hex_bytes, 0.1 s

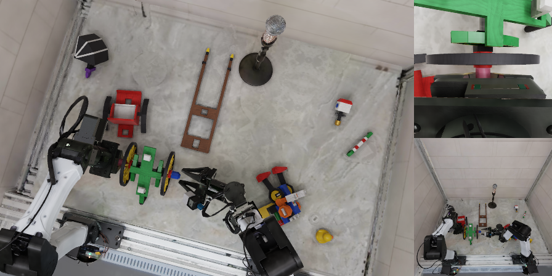R -70 1063 20, -92 17 36, -21 56 -80, 42. L -268 1049 65, 28 96 -6, -23 1 -97, 20. Camera 1139, 0 99 13, 100 0 0

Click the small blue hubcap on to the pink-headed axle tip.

80E7FC7D98008008008A2800800800800800800EDA
